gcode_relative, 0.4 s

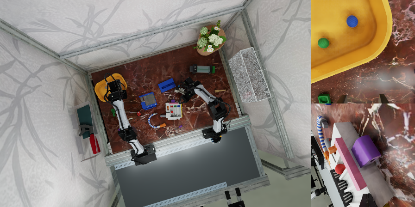R 304 -94 39, -36 69 -63, 29 -56 -78, 0. L 486 335 119, 17 -1 -99, -14 -99 -2, 35. Camera 285 116 1378, 5 -1 -100, -27 -96 0

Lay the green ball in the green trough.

T2 G91 G1 X22.6 Y33.0 Z-19.4 A-0.8 B-0.6 C8.7 S36.2
